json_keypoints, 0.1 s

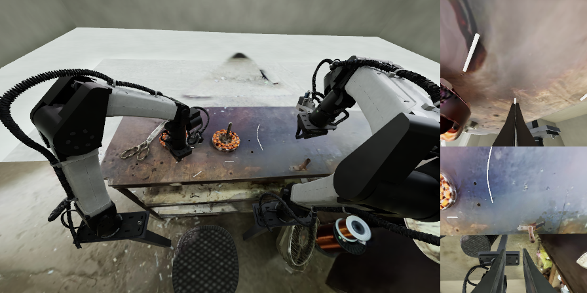R 214 -369 175, 15 0 -99, 0 -100 0, 27. L 240 98 18, -12 14 -98, -80 -59 1, 1. Camera -110 -32 549, 61 -8 -79, -8 -100 4
{"right": {"points": [195.9, -369.5, 293.7, 214.4, -345.7, 175.2, 214.4, -392.4, 175.1]}, "left": {"points": [253.4, 81.0, 136.3, 231.2, 91.9, 18.4, 248.0, 104.3, 18.2]}}

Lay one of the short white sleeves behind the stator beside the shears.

{"right": {"points": [195.7, -369.4, 293.8, 214.4, -345.9, 175.3, 214.4, -392.1, 175.2]}, "left": {"points": [252.6, 82.1, 169.7, 231.6, 93.1, 51.7, 247.7, 105.0, 51.6]}}
